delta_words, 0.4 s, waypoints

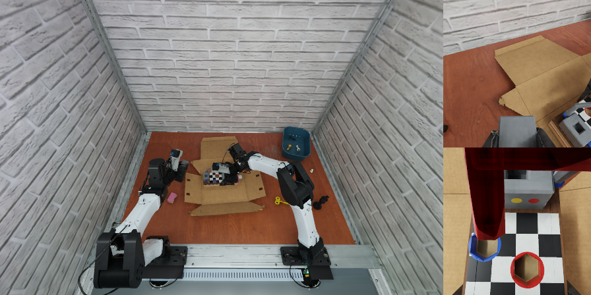R 6 852 478, -63 77 -5, -8 0 100, 68. L -176 721 481, 36 42 83, 92 0 -40, 30. Camera 901, 1 78 63, 100 -1 0

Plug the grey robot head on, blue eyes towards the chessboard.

R left 4 down 12 away 4 tipaway 1 ccw 1 tipleft 2 close 10 L left 1 tipaway 0 close 6
